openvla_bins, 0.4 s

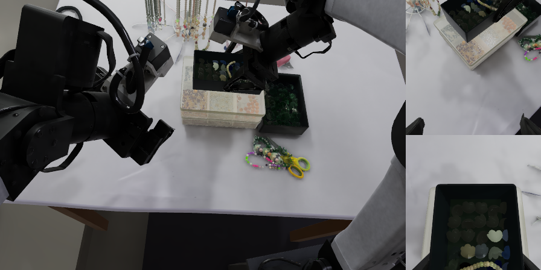R 51 -126 562, -71 30 64, 2 -90 44, 71. L -89 -34 445, 36 -10 93, 75 62 -23, 91. Camera 571, 9 -42 -90

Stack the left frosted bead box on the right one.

127 127 132 130 128 128 168 128 128 128 128 128 128 254
